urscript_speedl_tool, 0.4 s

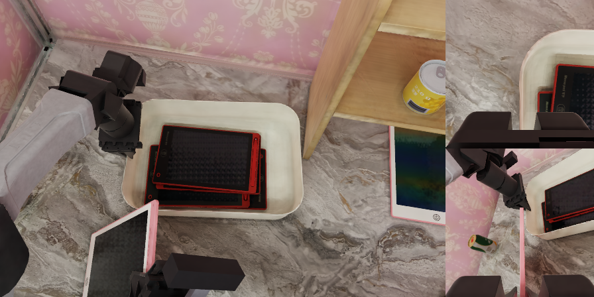R -120 569 56, -38 49 78, 79 61 1, 10. L -192 710 317, 1 97 24, 100 0 -3, 2. Camera 775, 0 91 42, 100 -1 0

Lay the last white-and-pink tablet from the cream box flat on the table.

speedl(in_tool([-0.053, 0.276, 0.037, 0.05, -0.01, 0.05]), a=5) # right
rq_move(94) # right
speedl(in_tool([0.000, -0.001, 0.000, 0.01, 0.00, 0.00]), a=5) # left
rq_move(255) # left
